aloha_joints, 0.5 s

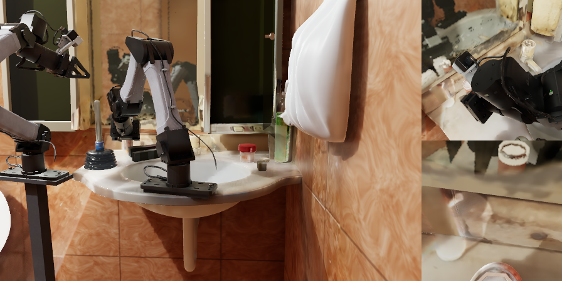R joints 51 112 58 17 25 18, 362 107 60, 77 29 -57, 34 -94 -1, 54. L joints 8 27 56 -60 35 20, 166 157 303, 77 -48 -43, -53 -85 -1, 59. Camera -885 -560 331, 95 26 -20, 26 -96 0
[0.131, 0.474, 0.984, -1.048, 0.620, 0.353, 0.64, 0.889, 1.959, 1.015, 0.291, 0.432, 0.315, 0.59]

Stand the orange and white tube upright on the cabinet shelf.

[0.131, 0.474, 0.984, -1.048, 0.620, 0.353, 0.65, 0.868, 1.982, 1.028, 0.311, 0.392, 0.286, 0.61]
